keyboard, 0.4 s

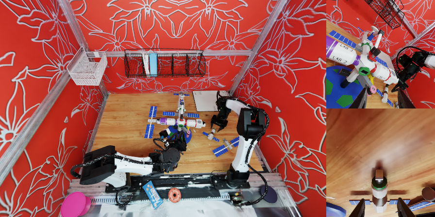R 377 819 492, -15 96 -24, 83 -1 -55, 46. L 92 643 352, 34 7 94, 71 -68 -21, 44. Camera 863, 0 77 64, 100 -1 0

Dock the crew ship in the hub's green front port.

R> a1 f10 s2 L> f1
